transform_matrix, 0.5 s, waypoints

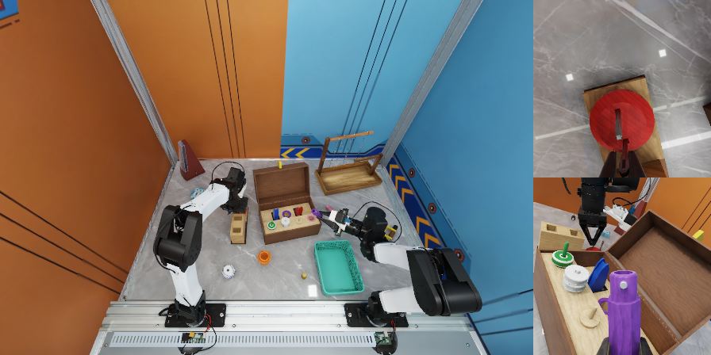R 301 -140 156, 47 88 -10, 82 -38 43, 19. L 388 189 66, 28 -7 -96, -26 -97 0, 9. Camera -127 59 879, 65 1 -76, 0 -100 -1
right matrix: -0.341 0.816 0.466 0.301 0.288 -0.381 0.879 -0.140 0.895 0.434 -0.105 0.156; gripper: 0.019
left matrix: 0.927 -0.257 0.275 0.388 -0.247 -0.967 -0.069 0.189 0.284 -0.004 -0.959 0.066; gripper: 0.009

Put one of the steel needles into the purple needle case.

right matrix: -0.345 0.815 0.467 0.302 0.287 -0.382 0.879 -0.140 0.894 0.437 -0.103 0.157; gripper: 0.000
left matrix: 0.913 -0.261 0.314 0.397 -0.249 -0.965 -0.079 0.185 0.324 -0.006 -0.946 0.075; gripper: 0.000
